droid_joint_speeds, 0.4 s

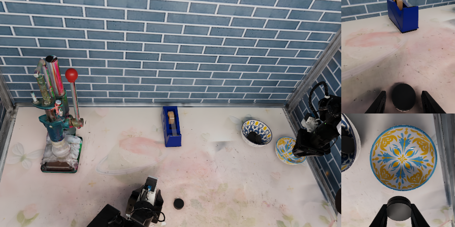R joints -17 130 124 -78 -3 1, 446 -437 114, 11 3 -99, -32 -95 -6, 33. L joints -35 117 29 65 -11 -5, 372 87 19, 86 -35 -38, -38 -92 0, 52. Camera 3 194 888, 61 -19 -77, -12 -98 14

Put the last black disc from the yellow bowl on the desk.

[0.00, 0.00, 0.01, 0.00, 0.00, -0.01, 0.79, -0.20, -0.50, -0.43, -0.12, -0.16, -0.08, 0.45]
